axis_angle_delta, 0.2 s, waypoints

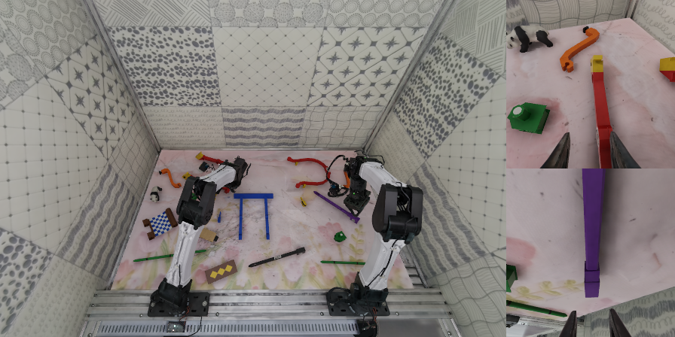R 320 -383 67, -24 -24 -94, 71 -70 0, 30. L 483 270 54, 34 79 -52, 93 -37 4, 38. Camera -118 57 881, 64 -1 -77, 0 -100 0

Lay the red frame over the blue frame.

right position: 0.1 0.1 0.3; rotation: 0.29 -0.88 -0.36 0.7; gripper: 3.1
left position: 0.4 -0.4 -0.6; rotation: -0.43 0.73 0.53 3.5; gripper: 3.9
